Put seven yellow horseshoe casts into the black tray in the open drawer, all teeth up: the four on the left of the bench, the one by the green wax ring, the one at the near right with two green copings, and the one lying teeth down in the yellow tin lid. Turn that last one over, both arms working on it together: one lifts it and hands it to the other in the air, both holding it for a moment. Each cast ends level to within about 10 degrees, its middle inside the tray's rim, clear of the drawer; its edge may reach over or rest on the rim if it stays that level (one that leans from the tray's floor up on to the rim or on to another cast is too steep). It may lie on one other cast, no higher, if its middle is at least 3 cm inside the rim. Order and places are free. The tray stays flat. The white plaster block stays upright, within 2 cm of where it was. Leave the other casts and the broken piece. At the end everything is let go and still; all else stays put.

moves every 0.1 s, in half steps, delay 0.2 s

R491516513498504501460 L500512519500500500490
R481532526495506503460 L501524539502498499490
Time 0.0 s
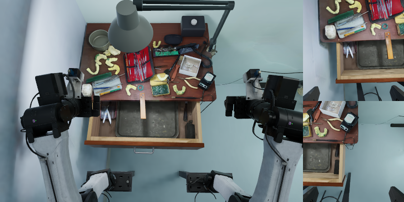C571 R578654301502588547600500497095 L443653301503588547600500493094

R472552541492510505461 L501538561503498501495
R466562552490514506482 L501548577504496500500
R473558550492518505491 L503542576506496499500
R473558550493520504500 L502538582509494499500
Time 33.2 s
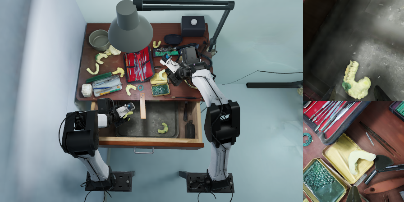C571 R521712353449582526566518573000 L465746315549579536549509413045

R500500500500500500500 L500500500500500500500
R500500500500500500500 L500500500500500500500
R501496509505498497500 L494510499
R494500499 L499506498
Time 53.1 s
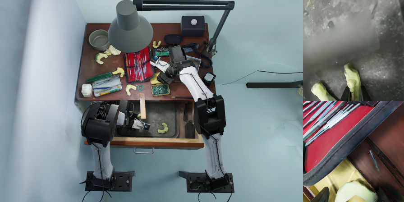C571 R512723363459587527558502581066 L479763305537592509470522407016

hold
L499502498499500498528
L498506497498500501528
R498498501500500500460 L498506497498500501522
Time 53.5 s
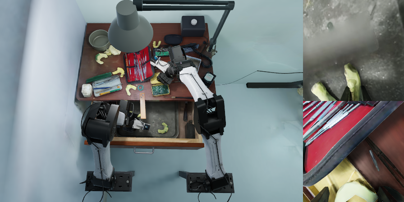C571 R512723363459587527558502581066 L479763305537592509469521407020

R500498500500500500460 L490512480493500504500
R499498498500500500460 L490512480493500504500
R499500498500500500460 L490512480493500504500
R499500498500500500460 L490512480493500504500
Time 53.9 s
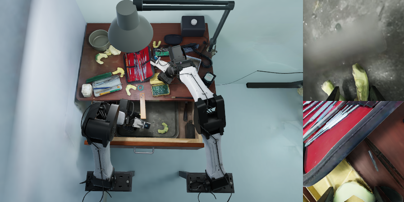C571 R512723363459587528559501581054 L480762307539592511469524408042

R498470497501500502490 L487500480495498503500
R499440494503500505490 L486490478
R499416494507500507490 L484482479
R499404484501506516490 L480456479498498497500
R500406474493512526490 L478428488501496490500
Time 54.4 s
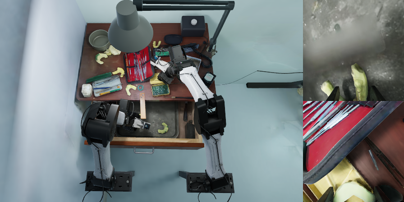C571 R513720363459587528559501581054 L480762305539592509469522408042

R498432459479518534490 L481412500505492478495
R494460445468520539490 L490410506505490471495
R487484437460520542490 L498416501501488464500
R480490437458520543490 L504420495497486457500
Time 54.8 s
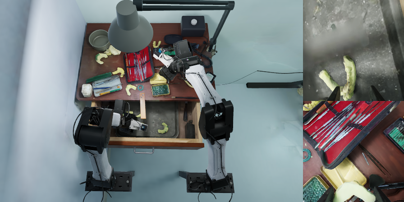C571 R514706361452582531564509576054 L476753303543590510473523406038

R473488439459518544490 L510414501498482452500
R472480444462520545490 L516412507499480449500
R471476450465520546490 L519410507498478447500
R470474453466520547490 L521410508497474446500
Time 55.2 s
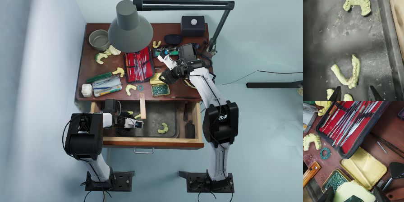C571 R513707352441578521568535564054 L475745302559580512485524404038

R470474455468520546490 L519408507497472446500
R470474455468520546490 L520406509495472444500
R471474457468520546490 L519404519497474446500
R469472458468518546490 L519404523498474444500
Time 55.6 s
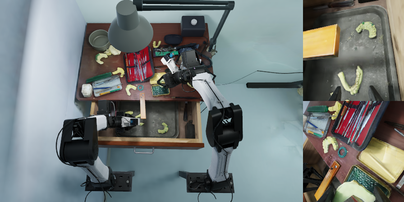C571 R511706345429569517567557548054 L477735301574565516503521402038

R471470461468518546490 L521404527497476443500
R471470461466518547490 L524402530497476443500
R473470460466518547490 L522402538497480446500
R476468461466516547490 L521402541498482447500
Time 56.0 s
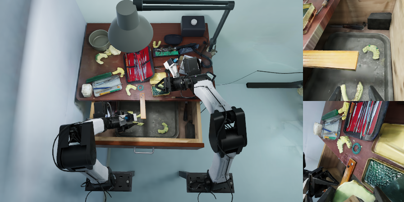C571 R508705339419557515559575529054 L481727302585547523519512403038

R477468463466516547490 L518404543498488452500
R478466464468514546490 L514408538497490454500
R479466463467514545490 L513412536498494459500
R480464465467512545490 L512418530497496462500
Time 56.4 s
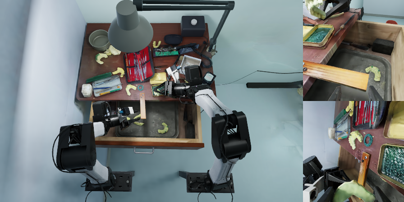C571 R506705332411544515545589508054 L483717307591529529530500405038

R480462465467510542490 L513424528497498464500
R480462465469508541490 L510426524497500469500
R481462467471506537490 L509428522499500472500
R483462468475506535490 L508428521501500476500
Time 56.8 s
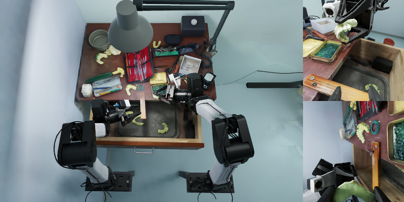C571 R505704327406530516528595486054 L485711311594515531533488406038

R486464474479504530490 L511434517503500479500
R487466475484502527490 L511440514505500482500
R484468479491498520490 L509448511507500489500
R486474481495496515490 L511456510509498492500
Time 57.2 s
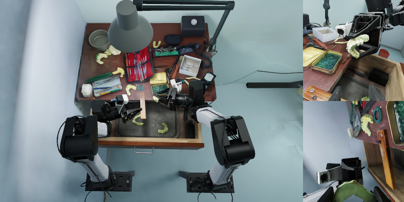C571 R505702324404520519514595471054 L487705314595506530531480407038

R487480482497496511490 L512460511511498495500
R488486481498496508490 L516466514511498495500
R490490480498496508490 L513470518512496497500
R490490480499496506490 L511472521512494497500
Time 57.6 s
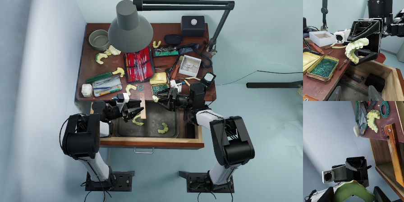C571 R504700324403515520508594468054 L490703313596503528528478407038

R489492483499494506490 L504472521513492499500
R490494485500494504490 L500472519513492499500
R490494485502494503490 L496474517513492499500
R490496485502494503490 L496474517513492499500
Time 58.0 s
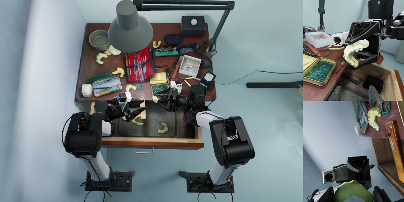C571 R504699323403514520506594466054 L491703314596503527527477407038

R490498485501494502490 L496474517513492499500
R490498485501494502490 L496474517513492499500
R491500482501494502490 L495476515513494499500
R491500482501494502490 L497476514513494499500
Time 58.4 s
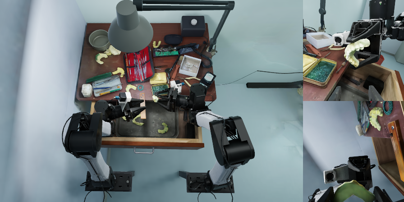C571 R504699323403513521506594466054 L491702314596502528528477407038

R492500484501494502490 L497476514513494499500
R490498485503494501490 L495474515513494499500
R490498485503494501490 L497474514513494499500
R490498485503494501490 L497474514513494499500
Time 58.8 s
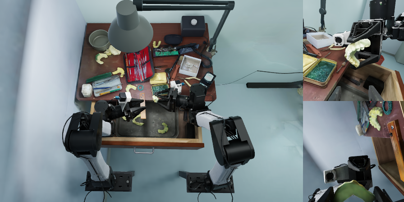C571 R504699323403513521506594466054 L491702314596502528528477407038

R490498485503494501490 L495474515513492499500
R490498485503494501490 L495476515512492500500
R493500485503494501490 L497476514512494500500
R496500490 L497476514512494500500
